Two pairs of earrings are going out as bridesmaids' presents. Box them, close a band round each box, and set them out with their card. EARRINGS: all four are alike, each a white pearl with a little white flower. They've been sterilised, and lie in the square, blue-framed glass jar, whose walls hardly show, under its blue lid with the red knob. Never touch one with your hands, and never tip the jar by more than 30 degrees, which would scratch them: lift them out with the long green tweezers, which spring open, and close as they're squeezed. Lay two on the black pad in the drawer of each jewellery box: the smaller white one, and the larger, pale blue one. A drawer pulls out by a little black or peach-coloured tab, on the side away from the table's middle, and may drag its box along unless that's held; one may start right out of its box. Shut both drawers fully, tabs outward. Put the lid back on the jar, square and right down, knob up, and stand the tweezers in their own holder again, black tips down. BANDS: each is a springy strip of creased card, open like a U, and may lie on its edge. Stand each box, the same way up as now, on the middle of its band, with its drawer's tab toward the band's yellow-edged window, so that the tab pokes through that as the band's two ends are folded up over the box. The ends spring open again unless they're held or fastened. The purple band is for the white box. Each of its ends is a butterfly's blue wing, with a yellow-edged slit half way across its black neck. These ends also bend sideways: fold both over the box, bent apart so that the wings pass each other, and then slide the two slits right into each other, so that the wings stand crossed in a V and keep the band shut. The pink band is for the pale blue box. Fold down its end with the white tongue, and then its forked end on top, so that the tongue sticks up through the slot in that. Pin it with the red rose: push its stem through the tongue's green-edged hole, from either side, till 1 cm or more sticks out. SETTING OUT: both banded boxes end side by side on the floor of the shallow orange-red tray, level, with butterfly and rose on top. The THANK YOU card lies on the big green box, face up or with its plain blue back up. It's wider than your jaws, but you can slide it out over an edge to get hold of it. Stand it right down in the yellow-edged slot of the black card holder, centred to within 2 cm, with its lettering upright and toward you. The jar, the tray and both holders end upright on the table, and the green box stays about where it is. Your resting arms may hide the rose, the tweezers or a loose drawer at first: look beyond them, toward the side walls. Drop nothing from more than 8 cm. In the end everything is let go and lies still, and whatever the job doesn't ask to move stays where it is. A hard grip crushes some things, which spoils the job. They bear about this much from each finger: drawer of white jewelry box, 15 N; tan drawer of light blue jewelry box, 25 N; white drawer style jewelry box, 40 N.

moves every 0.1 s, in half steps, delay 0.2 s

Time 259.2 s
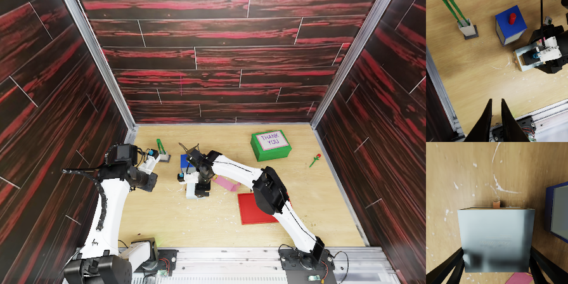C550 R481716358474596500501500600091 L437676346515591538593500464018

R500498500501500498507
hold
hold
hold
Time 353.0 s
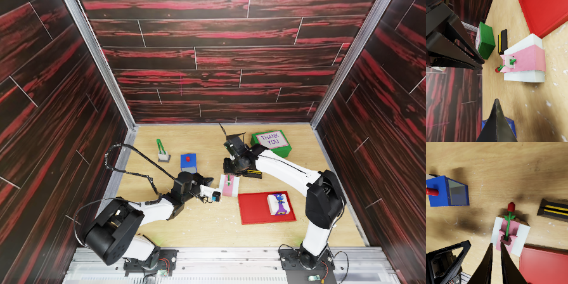C550 R514692367470591529595530505015 L497696361567540563492588453000

R515502522508508494500 L538490465497526489500
R515502522508508492500 L538490465495526488500
R515502522508506492500 L536490466497526489500
R515502522508506494500 L533490467497524489500
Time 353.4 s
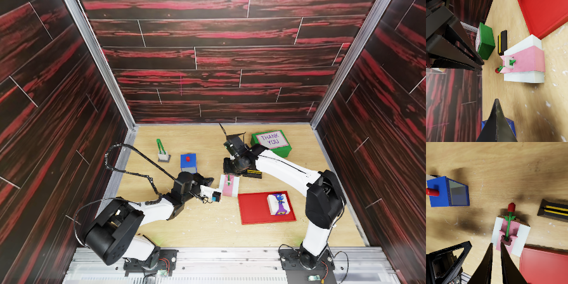C550 R514692367470591529595530505015 L498696360567540562492588453000

R515502522508506494500 L533490469497524489500
R515502522508508494500 L533490469497524489500
R515504522508508494500 L533490469496522491500
R515502522508508494500 L532490471496522491500
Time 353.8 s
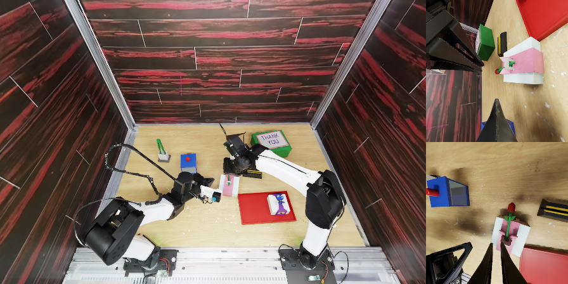C550 R514692367470591529595530505015 L498696360568539562492588453000

R515502522508506494500 L530490471496522491500
R515502522508506492500 L530492471496522491500
R515502522508506494500 L530492471496522491500
R515502522508508494500 L530492471496522491500
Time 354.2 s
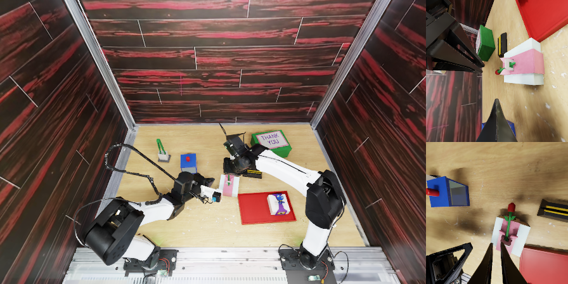C550 R514692367470591529595530505015 L499696360568539562492588453000

R515504522508508494500 L530492471496522491500
R515502522508508494500 L530492471496522491500
R515502522508506494500 L530492471496522491500
R515502522508506494500 L528492472496520491500
R515502522508506494500 L523494477498518493500
R515502522508508494500 L517494484500512494500
R515502522508508494500 L512496487499510496500
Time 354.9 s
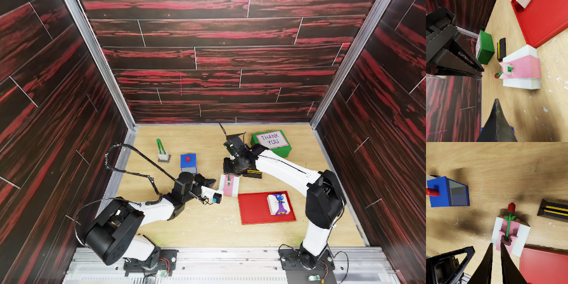C550 R514692367470591529595530505015 L501696358572538558492587452000

R513502520508506494500 L511496488499510496500
R513502520508506494500 L509500488499510498500
R512504518506506493500 L509500490499508498500
R512504518505506495500 L509500490499508498500
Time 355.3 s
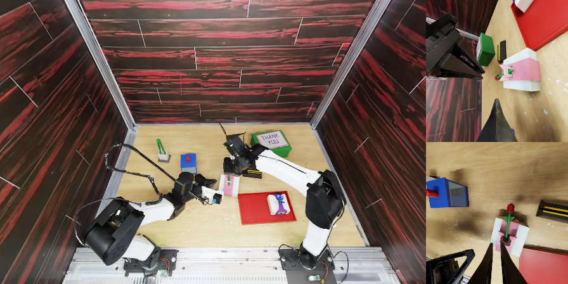C550 R515692367471591530595529504015 L501695357573538557492588452000

R512502518505506495500 L509500490499508498500
R520522509500510485507 L486500484487496495500
R530542504493514478507 L462502478475484493500
R529542499492514475511 L444498477467472491500
R524542496492514475508 L432504474461466492500
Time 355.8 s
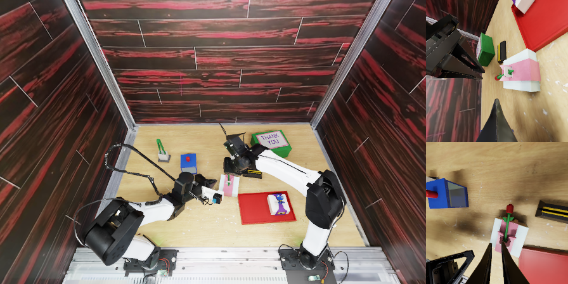C550 R516693368474592530596527502023 L500692356572537559497586449000

R522534495494514476512 L426512483454462492500
R518526494495512478508 L425516487452460494500
R515524491495512478512 L425520485450460495500
R515528489495512478508 L426514483452460494500
